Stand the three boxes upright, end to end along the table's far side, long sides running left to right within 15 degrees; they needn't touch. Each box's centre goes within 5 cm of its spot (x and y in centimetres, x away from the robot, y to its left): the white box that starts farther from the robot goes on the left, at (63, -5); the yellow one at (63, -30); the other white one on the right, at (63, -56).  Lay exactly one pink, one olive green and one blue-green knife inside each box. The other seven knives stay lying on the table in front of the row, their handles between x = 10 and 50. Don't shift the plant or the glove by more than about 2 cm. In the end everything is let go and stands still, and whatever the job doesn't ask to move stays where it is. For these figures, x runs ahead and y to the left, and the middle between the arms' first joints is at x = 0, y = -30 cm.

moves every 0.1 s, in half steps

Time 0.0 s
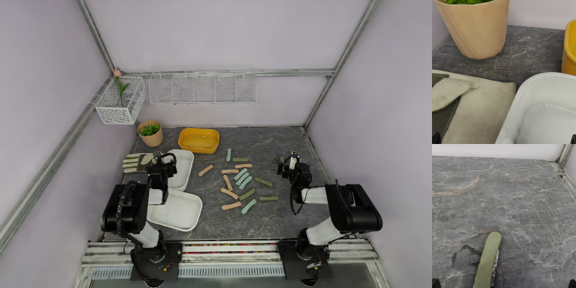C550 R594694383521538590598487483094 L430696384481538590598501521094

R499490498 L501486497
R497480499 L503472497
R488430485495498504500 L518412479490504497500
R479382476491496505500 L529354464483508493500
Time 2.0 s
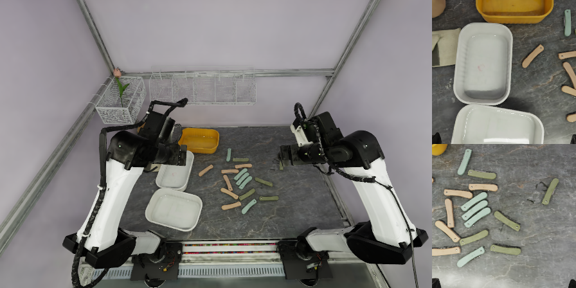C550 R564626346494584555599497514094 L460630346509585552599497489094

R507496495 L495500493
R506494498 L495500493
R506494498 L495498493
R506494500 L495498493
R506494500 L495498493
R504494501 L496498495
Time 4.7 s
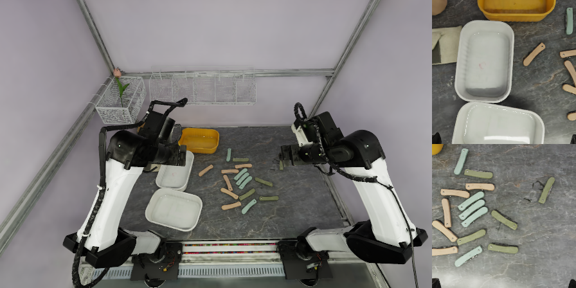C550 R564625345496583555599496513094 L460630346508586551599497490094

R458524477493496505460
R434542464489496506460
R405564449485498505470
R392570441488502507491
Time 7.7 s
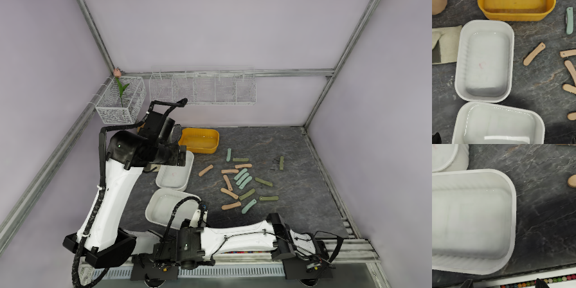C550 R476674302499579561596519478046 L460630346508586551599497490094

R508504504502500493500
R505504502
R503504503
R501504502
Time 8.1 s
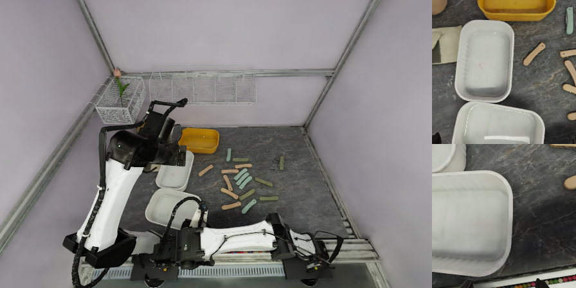C550 R477675302500579562596517478046 L460630346508586551599497490094

hold
hold
hold
hold
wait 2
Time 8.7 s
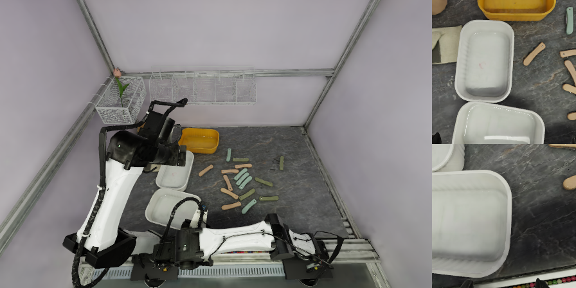C550 R477675302501579562596516478046 L460630346508586551599497490094

hold
hold
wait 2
R501512508
R501522515501498502500
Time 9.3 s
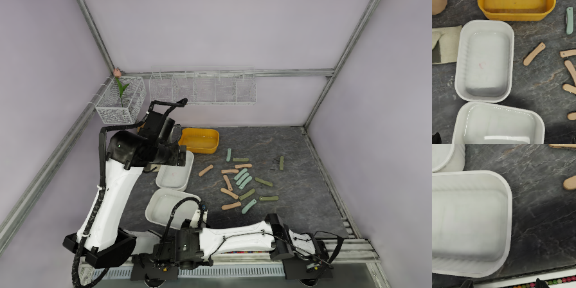C550 R477675302501579562596516478046 L460630346508586551599497490094

R500548530
R497558544498496507500
R488552555497496514500
R479546561497496520500
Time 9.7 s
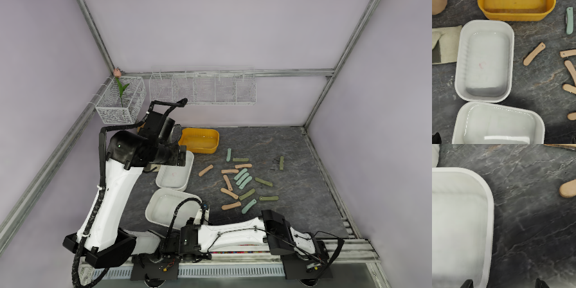C550 R480689308507578563597508478046 L460630346508586551599497490094

R473542554497498522500
R471544549497498522500
R473538542499500520500
R475534537498502518500
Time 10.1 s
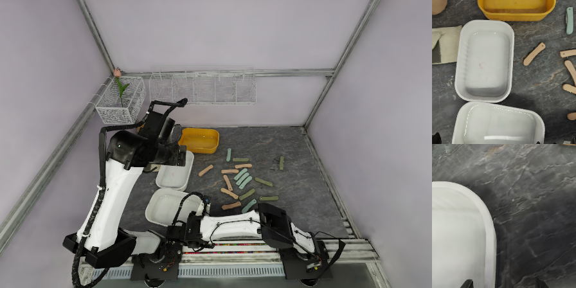C550 R479699318505578562596513476046 L460630346508586551599497490094

R478524527498502513500
R483526519497502510500
R491524510
R495524504
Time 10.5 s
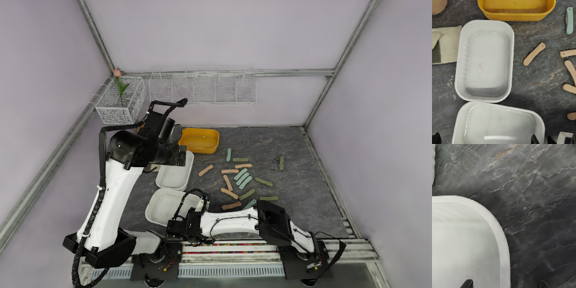C550 R477700321502578563595518474046 L460630346508586551599497490094

R498518501
R498516501
R500516500
R500516500
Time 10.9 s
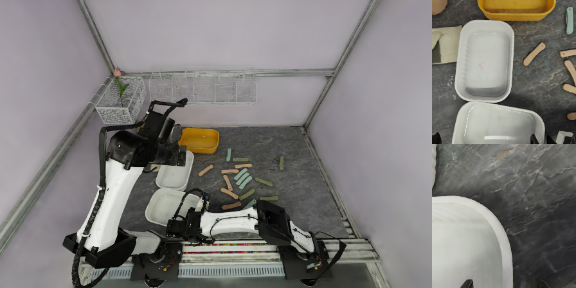C550 R477700321502578563595519475046 L460630346508586551599497490094

R501516497
R501516497
R501516497
R501516497
R501516497
R501514497
R499510498
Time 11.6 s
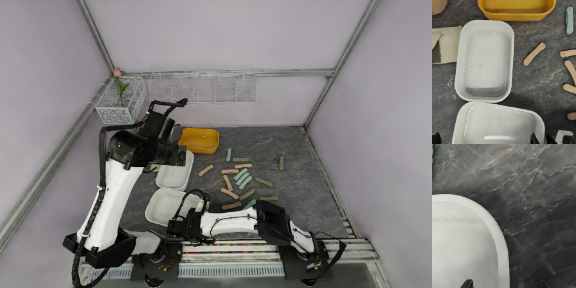C550 R477702321502578563595518475046 L460630346508586551599497490094

R499506498
R499504496
R499504496
R499504496
R499504496
R499504496
R499502496
R499502496
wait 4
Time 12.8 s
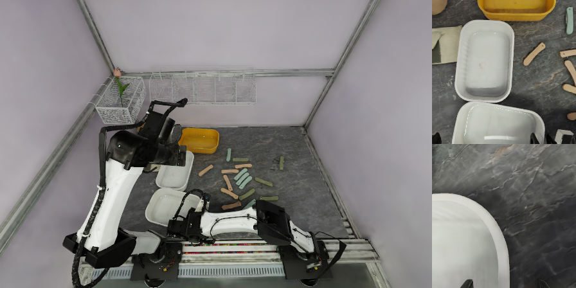C550 R477702322502578562595518475046 L460630346508586551599497490094

hold
hold
hold
hold
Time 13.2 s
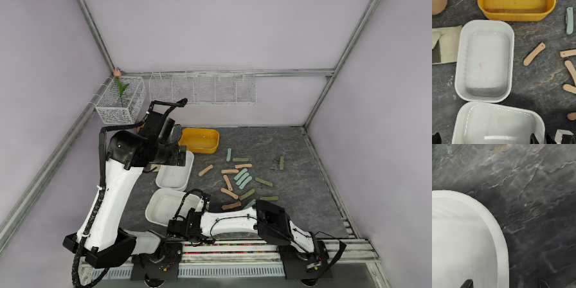C550 R477702321501579561595518475046 L460630346508586551599497490094

hold
R501498502500500500460
R501500502500500500460
R500500500500500500474
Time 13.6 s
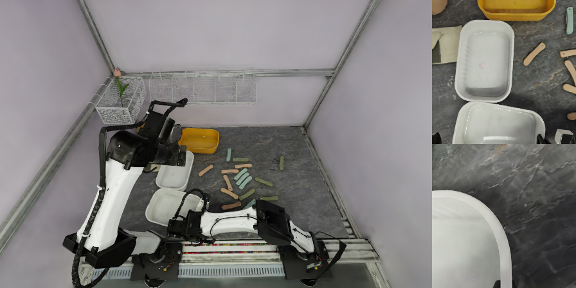C550 R477703321501579561595518475006 L460630346508586551599497490094

R500498500502500499494
R500498500502500499495
R500498500502500499495
R500488500
R500478500
R500444500
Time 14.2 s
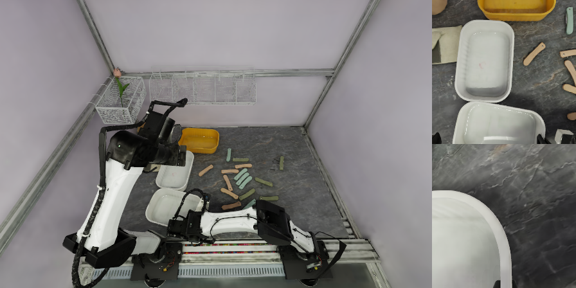C550 R477702321502579561595517475006 L460630346508586551599497490094

R500410500
R496380501
R498364501
R507362502
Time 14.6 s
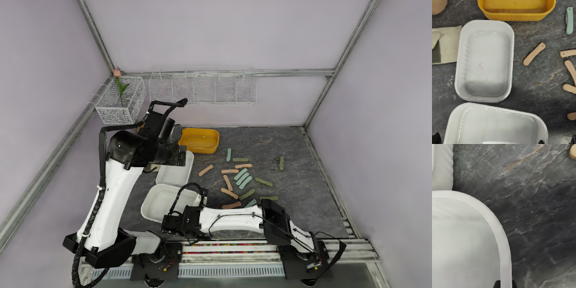C550 R475689321502579561595517475006 L460630346508586551599497490094

R516366503
R539390520
R559414538502500499495
R591436569502498499495
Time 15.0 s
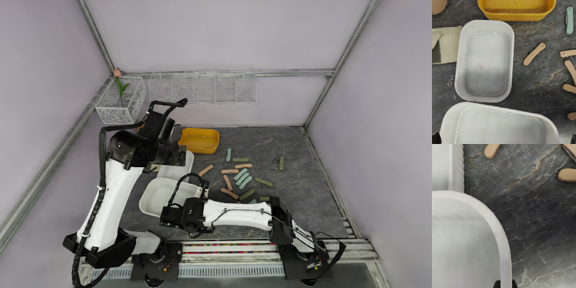C550 R480678324504579561596514475006 L460630346508586551599497490094

R609434590501496504495
R609428603505492513495 L506504498499504498500
R596426608505488519495 L512510498
R587438607507486521495 L540532492497518499460
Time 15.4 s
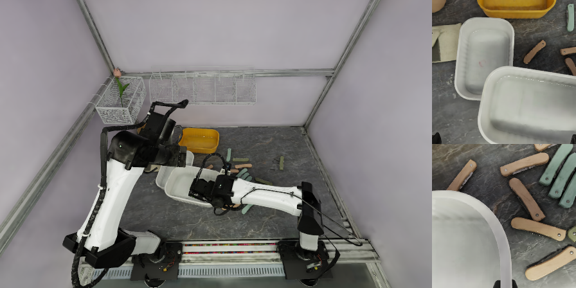C550 R503673341508581559596509474006 L461632345508586550599498488085

R583448606507484519495 L565550487499528498460
R581458607508482516495 L596572484499538498470
R581458607508480516495 L616584486501544496491
R580458609511478517495 L630588489502544493495
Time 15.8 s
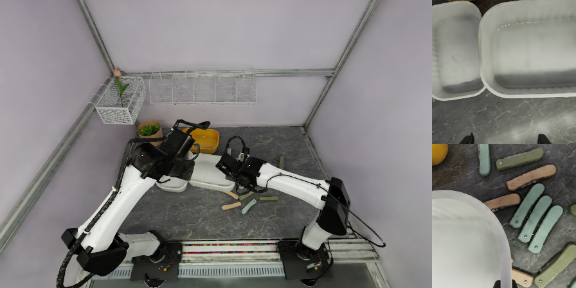C550 R522672358507582557597509476006 L474646339515590542594500467047

R578458610511478517495 L633590492504542492500
R576462611512478517495 L638588493503540490500
R574464611512476517495 L640586494502536489500
R574470611514474516495 L643592495501534491500
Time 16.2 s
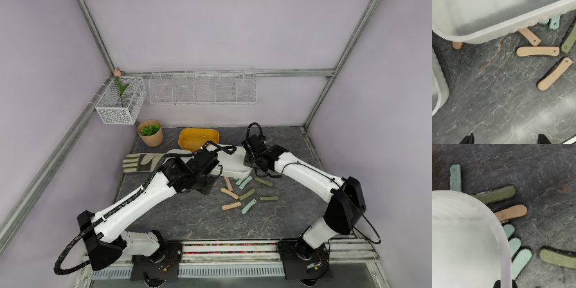C550 R542674375504584554597510478006 L493663334523591535584500446047

R575468613516474515495 L646596492501532491500
R574474616518474515495 L645598490499528492500
R573482618517474513495 L646596488499526492500
R571488625517474513495 L645596488499524492500
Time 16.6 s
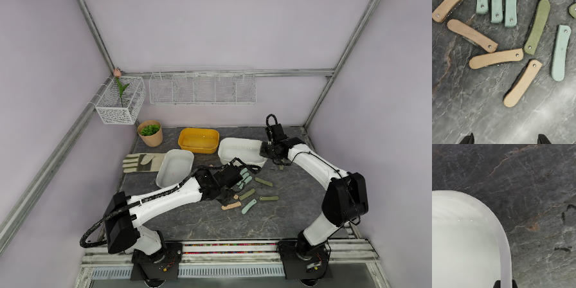C550 R561677390500585552598511481006 L513681330526592528573500432047

R571480632519474512495 L644598486499522492500
R570474636524474513495 L627588486499518492500
R572472635526476512495 L613576489499514492500
R575480632525476510495 L584542497498508490500
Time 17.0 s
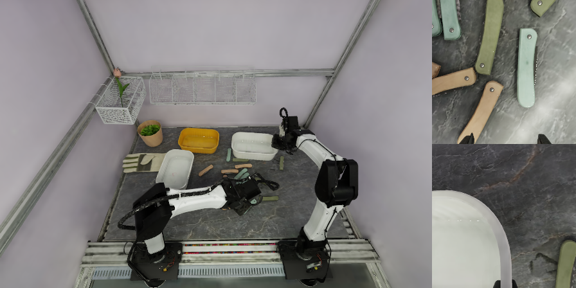C550 R577682406496586552598513485006 L527697326527594523566500425047

R577486632522476509495 L563514505500504489500
R579492631522478507495 L543492508502502487500
R580496626520478508495 L531488508500500489500
R577502613515478507495 L520494503500500494500
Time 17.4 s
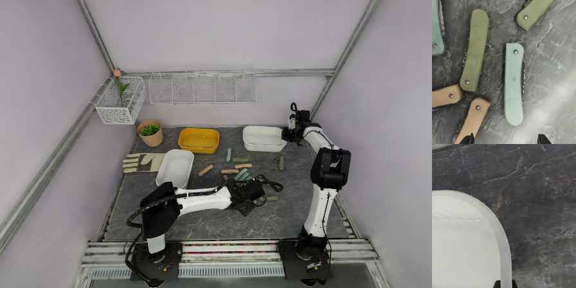C550 R597688427492583555598515491006 L533699326530593523564498424047

R574506605513480506495 L518496502
R553506581511482507495 L516496503
R530504559509484507495 L516496503
R500498530507484508495 L516496503
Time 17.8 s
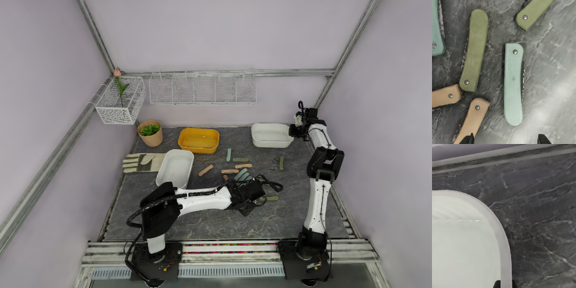C550 R611695439490583555599515494006 L533699326530593523564498424047

R484488521509486507495 L516496503
R475482513509488507495 L516496503
R476476517512492509495 L514496503
R477476519512494509495 L509500501
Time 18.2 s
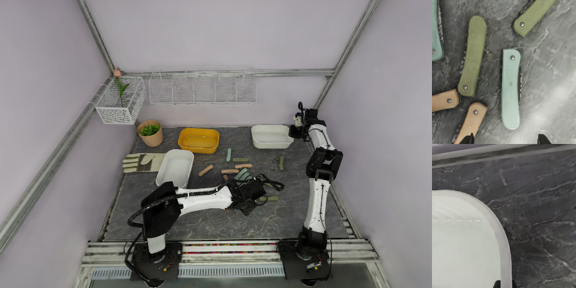C550 R611697439489583554599516497006 L535698327531592523564497424047

R479478518511494507495 L504502499
R479478518511494507495
R479478518511494507495
R479478518511494507495
R479476518513494506495
R479476518513494506495
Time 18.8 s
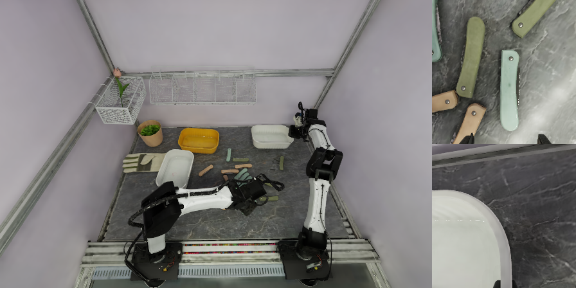C550 R610697439488583554599516497006 L535698327531592523564497424047

R481478518511494507495
R483476517510496505495
R485476516510496505495
R485476516510496505495
R485476516510496505495
R485476516510496505495
R486476516510496505495
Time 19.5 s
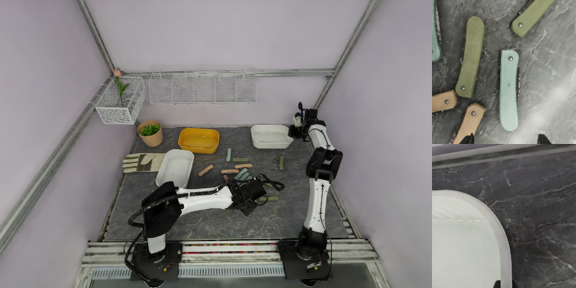C550 R610697439487583555598517498006 L535699327531592523564497424047

R486476516510496505495
R488478515510496503495
R491478516510498503495
R491478516509498501495
R491478516509498501495
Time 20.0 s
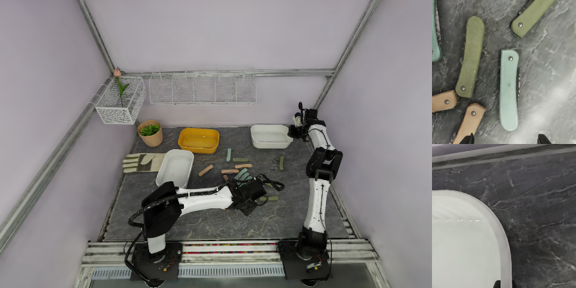C550 R610697440486583555598518498006 L535699327531592523564497424047

R491478516509498501495
R492480513509498501495
R492482513509498501495
R493484511507498502495
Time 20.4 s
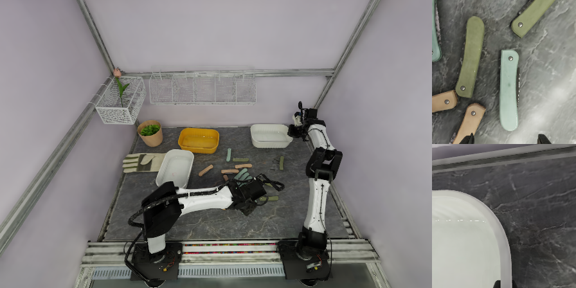C550 R609696440486582556598518499006 L535699327531592523564497424047

R493484511507498502495
R495486508507498502495
R495484508507498502495
R495486508507500502495
R495486508
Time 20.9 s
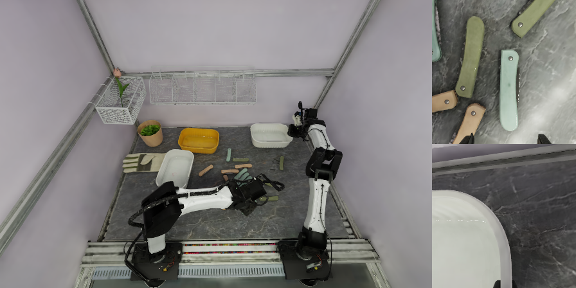C550 R609696441485581556598518499006 L535699327531592523564497424047

R494488506
R495488504
R495488504
R495488504
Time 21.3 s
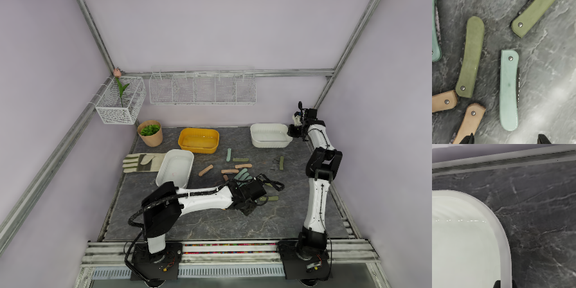C550 R609696441485581557598518499006 L535699327531592523564497424047

R495486504
R495486504
R496492506 L505510502
R496498506 L508522505
R495510508 L517542511
R495522508 L523558515
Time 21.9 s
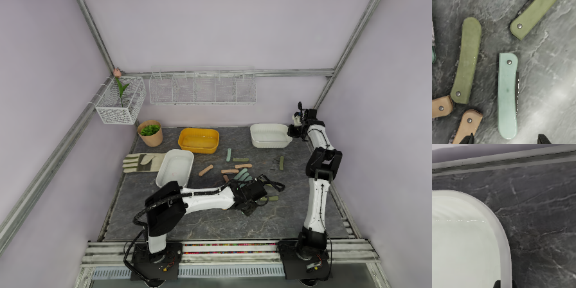C550 R609697441486581557598518500006 L537702327531592523564497424047

R495526508 L526568518
R495530510 L526572518
R495528510 L526564518
R495524510 L521556518501500497500
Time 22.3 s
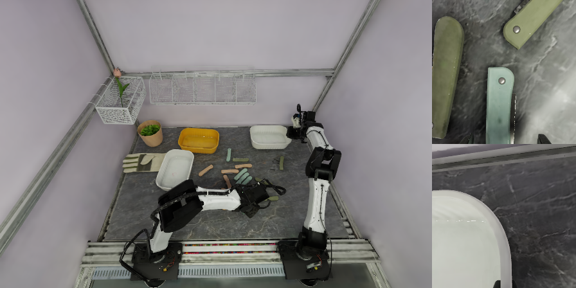C550 R609701442486581557598518500006 L541712329530593522564497424047

R494518506 L515542518
R494512506 L512530517
R495508504 L508518516
R494506502 L505510513
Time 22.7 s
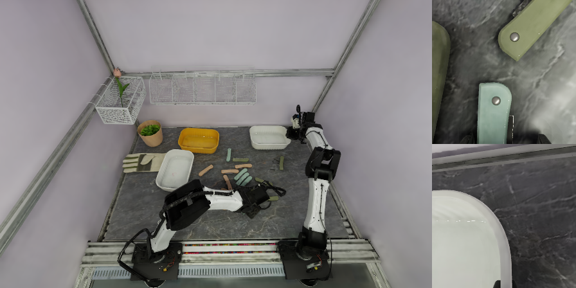C550 R609702442485580558598518500006 L544718330532592522565496424047

R496506501 L500508511
R496506501 L495508508
R496506501 L495508508
R496506501 L493508509
R496506501 L492508507
R496506501 L492508507
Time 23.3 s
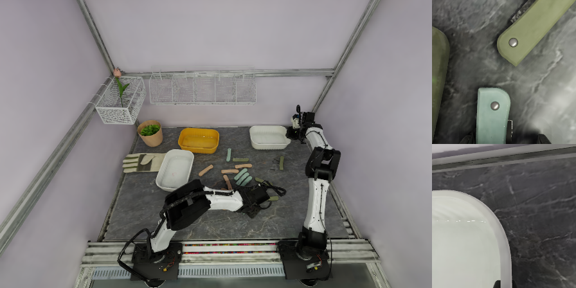C550 R609702442485580558598518500006 L544718330532592523565496424047

R496506501 L492508507
R496506499 L492508507
R496506499 L492508507
R496506499 L492508507
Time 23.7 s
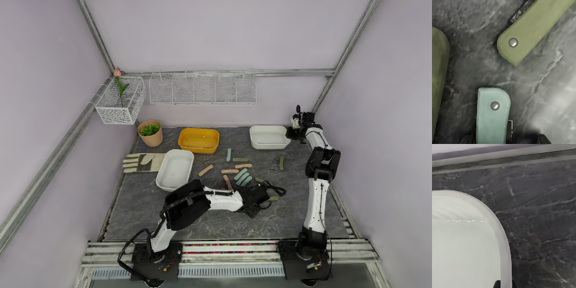C550 R609702443485580559598518500006 L544718330532592523565496424047

R497506497 L492508507
R497506497 L494508506
R497506497 L493508505
R497506497 L494508500
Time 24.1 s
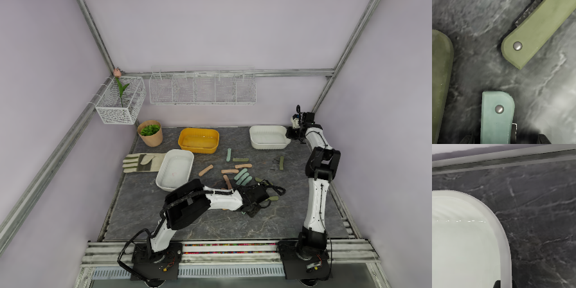C550 R609702443485579559598518500006 L544718331533592523564496424047

R497506497 L494508500
R497506497 L494508500
R497506497 L494508500
R497506497 L494508500
R497506497 L494508500
R497506497 L494508500
R497506497 L494508500
R497506497 L494508500
R497506497 L494508500
R497506497 L494508500
R499504496 L494508500
R499504496498498501525 L494508500499498503460
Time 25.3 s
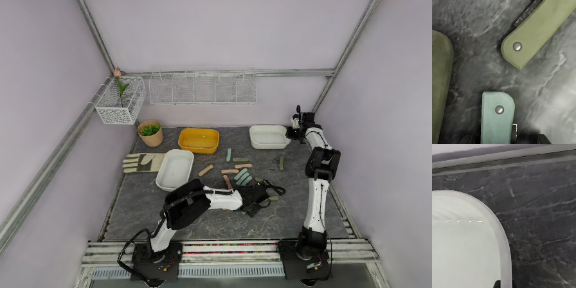C550 R609702443485579559598519500008 L544718331533592523564496423037

R499506496498498501525 L494508500499498503460
R499504496497500499519 L492508496499498503473
R501504496 L495508491499500503478
R503504497 L495508491499500503478
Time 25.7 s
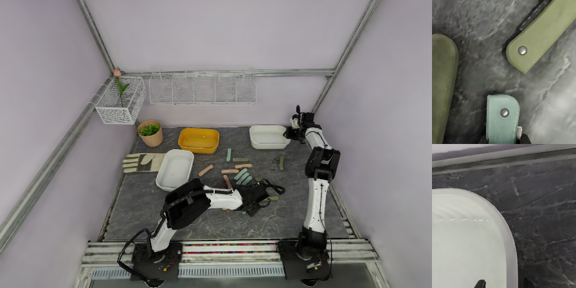C550 R608703443484579559598520501029 L544718332533591523565496424023

R505502496 L495508491499500503478
R508488497 L493496492
R508476499501500497500 L493484492
R510440498503500497500 L490448489
R509404501507500495500 L489412487
